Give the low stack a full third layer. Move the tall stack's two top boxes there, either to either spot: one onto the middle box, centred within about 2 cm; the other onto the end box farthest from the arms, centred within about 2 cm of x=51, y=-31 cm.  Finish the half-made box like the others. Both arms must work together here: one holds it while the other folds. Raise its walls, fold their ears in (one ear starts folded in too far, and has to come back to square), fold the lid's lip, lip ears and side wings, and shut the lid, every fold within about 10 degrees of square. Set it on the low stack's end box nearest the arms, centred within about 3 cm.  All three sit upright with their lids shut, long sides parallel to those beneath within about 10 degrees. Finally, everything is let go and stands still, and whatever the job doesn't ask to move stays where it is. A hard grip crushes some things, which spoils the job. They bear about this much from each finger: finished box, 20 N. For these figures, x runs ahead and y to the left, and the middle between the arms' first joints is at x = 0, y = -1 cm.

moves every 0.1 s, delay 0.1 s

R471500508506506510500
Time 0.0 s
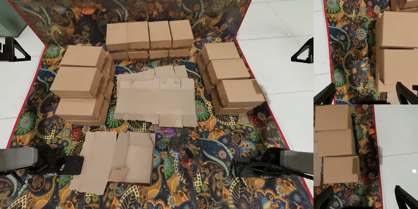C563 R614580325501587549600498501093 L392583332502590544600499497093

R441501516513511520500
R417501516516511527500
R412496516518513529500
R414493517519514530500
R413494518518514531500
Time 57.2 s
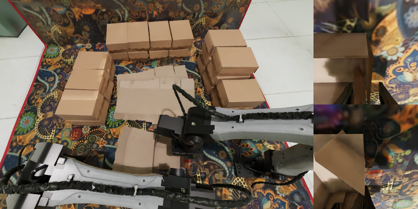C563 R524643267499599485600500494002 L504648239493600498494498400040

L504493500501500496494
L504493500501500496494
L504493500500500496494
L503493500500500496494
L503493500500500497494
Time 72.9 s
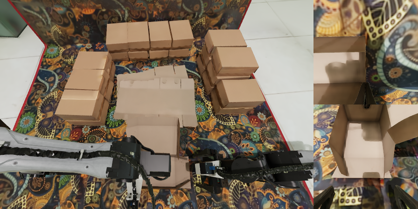C563 R536645254422563501501499600092 L480646257497600500400497503002

R496494501
R496494501
R497495501
R498497501
hold
hold
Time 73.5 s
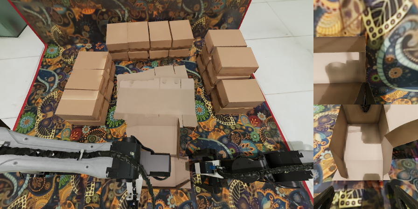C563 R535644254421561502501499600092 L480646257497600500400497503002

hold
R489499500499499496500
R479498500499499493500
R480499499499499493500
R487504498499498494495
R494506497499498496495
R492506496500498496494
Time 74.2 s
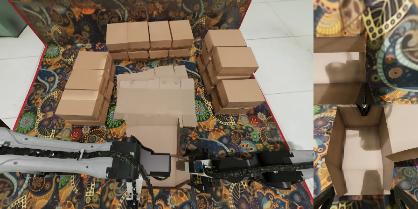C563 R529642255425566503502499600089 L480646257497600500400497503002

R489505495500498495494
R488503495500498496494
R489502497499498497494
R492504497499498497494
R496505498499498497494
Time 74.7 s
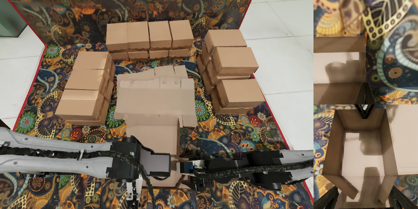C563 R524642254428569503502499600079 L480646257497600500400497503002

R496504497500498497494
R495504497500498497494
R494504497500498496494
R496505498500499496494
R500506499499499497494
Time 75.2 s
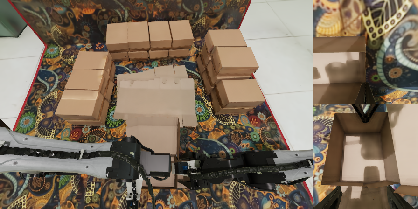C563 R520642254428570503502499600069 L480646257497600500400497503002

R503507499499499496494
R505508499499499496494
R505508497500498496494
R505508498500498496494
R505508498500498496494
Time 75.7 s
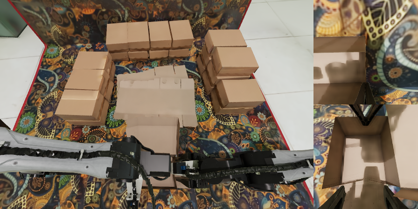C563 R519642254428569503502499600058 L480646257497600500400497503002

R505508499500499496494
R504506498499499497494
R503504499500499498494
R502502499500499499494
R501501499500499500494
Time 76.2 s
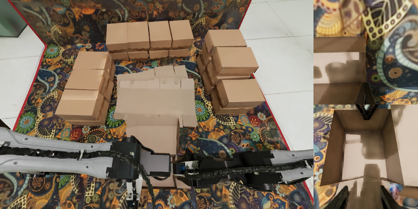C563 R520643254430572502502499600047 L480646257497600500400497503002

R501501500500499500494
R501500500500500500494
R501500500500500500494
R501500501500500500494
R500500501500500500495
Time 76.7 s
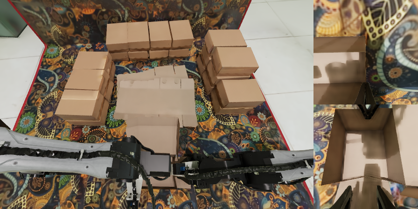C563 R520643253431572501501499600037 L480646257497600500400497503002

hold
hold
hold
R515498501501501505500
R530496502501502509500
R536495502502503511500
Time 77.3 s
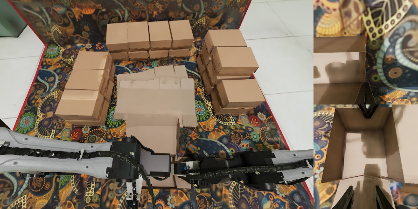C563 R523644254430571501501499600034 L480646257497600500400497503002

R534496501501502513500
R534501499501502513500
R527506501500502509500
R517512500500502501500
R510519500499502494500
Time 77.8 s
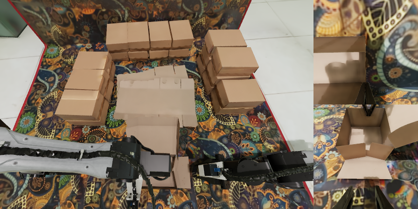C563 R536642253418558501500499600034 L480646257497600500400497503002

R504528500499501485500
R497529500499501481500
R483519501499501484500
R469502500499501491500
R466487500
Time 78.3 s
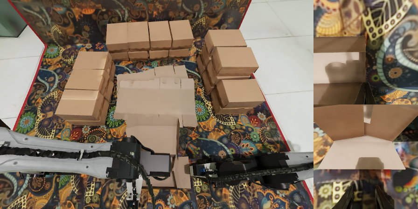C563 R538654253436577502500498600034 L480646257497600500400497503002

R469479499499500505500
R476479499500500508500
R479481499500500508500
R480484500500500506500
R481486500500500505500
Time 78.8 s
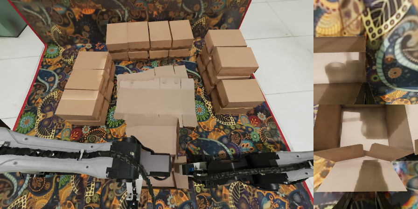C563 R529649253434575502501499600034 L480646257496600500400496503002

R483488500500500504500
R487491499500500503500
R487492499
R486492500
R487493500
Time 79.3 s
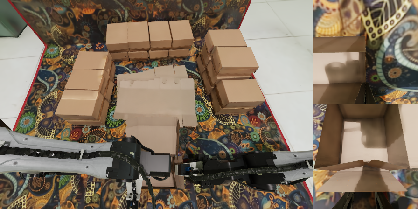C563 R525647253433574502501498600034 L480646257496600500400496503002

R490494500
R492495500
R493495500
R494495500
R493494499
R494495499
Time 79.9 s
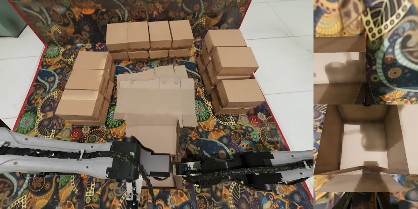C563 R524647254433574502501498600034 L480646257496600500400496503002

R494495499
R496497500
R497498500
R498499500
hold
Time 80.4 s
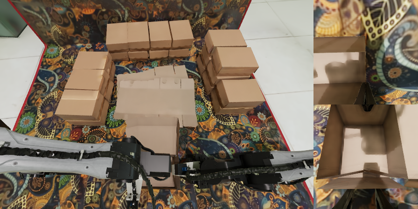C563 R522646254431573502501498600034 L480646257496600500400496503002

hold
hold
hold
R517496494504495493500 L497500501501500501518
R534491489508489486500 L495500501501500502518
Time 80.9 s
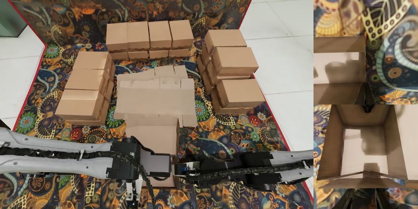C563 R522645254432573502501498600034 L479646257495600500400495503005

R531487489513478482500 L496486502501500501511
R524491492518469479500 L505468502500499497500
R518501498521466474500 L513457502500499493500
R518508500521465472500 L521449502500499489500
R518508503521466472504 L527454500499497485500
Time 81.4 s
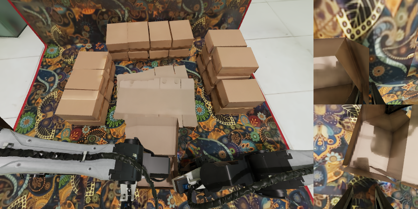C563 R523636250443582497472483594034 L473644256483599501402483504019

R518506505521466472500 L530459498498495483500
R518505505521466472505 L524465498493480478506
R518504507521466472500 L519468499488466473506
R519503508522466472500 L511469500485458470509
R519502509523466472500 L511470503484454469507
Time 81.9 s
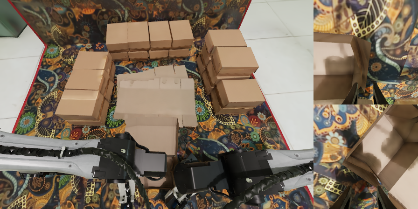C563 R520634252466594500433476570039 L472637256491599496401490487026

R519501508523465471500 L514471504483453469509
R519500508523465471500 L514472504483453469506
R519499510523466471505 L514471505484453469509
R520497511524466471505 L514469506484453469507
R515497508523467472500 L514468508485452469509
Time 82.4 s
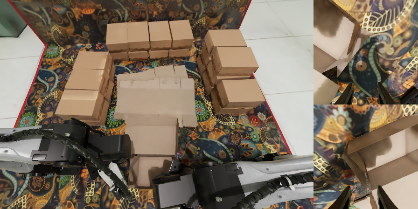C563 R515632252486598515407482531042 L461636256514598485423501437040

R511497506522468474500 L513468510485452469506
R510507509515480480500 L511468512486452469509
R512516514509491486500 L510468515487451469507
R516515514506497489500 L509467513489457469510
R517510511505498491500 L508466510491463469506
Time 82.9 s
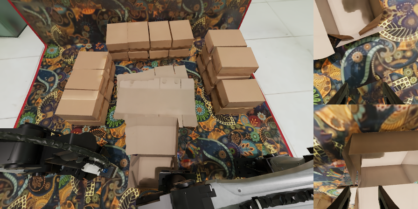C563 R511632252495596528400494502043 L454635257541591488469501405055

R517508509504499491500 L515467508494474473500
R518508508504499491500 L521468508496483478500
R518508507504500491500 L525470509498489482500
R518508507504500491500 L525471508500493483500
R517506506503500492500 L525470507501495482500
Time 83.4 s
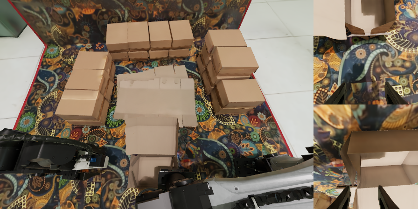C563 R512634253496596529400496501043 L451634257552585494493497400059

R515504505503500493500 L525470507501496482500
R510501503502500496500 L524471506501497483500
R505500502 L521475504501498486500
R502500501 L518480503501499489500
L514483502501499491500
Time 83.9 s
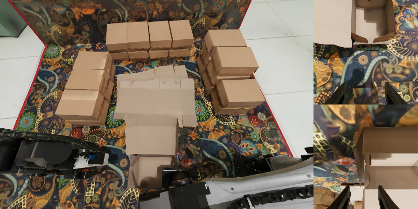C563 R515635254502595532400502501043 L455630258559580496495498400059

L510487501501500493500
L505492501501500496500
L502497500
hold
hold
